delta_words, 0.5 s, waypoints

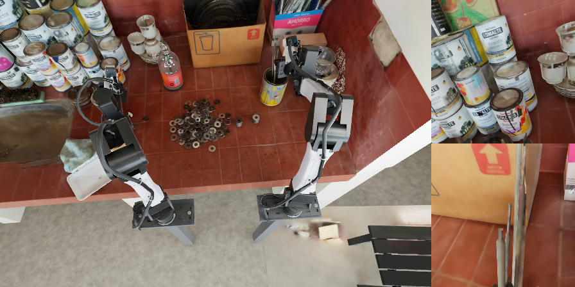R 241 717 767, -37 39 85, 93 11 35, 3. L -408 677 643, -29 2 96, 90 33 27, 33. Camera 902, -1 88 47, 100 2 0

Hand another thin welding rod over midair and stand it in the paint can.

R left 4 down 8 near 4 tipnear 1 close 3 L right 2 up 4 away 3 tipaway 1 open 1
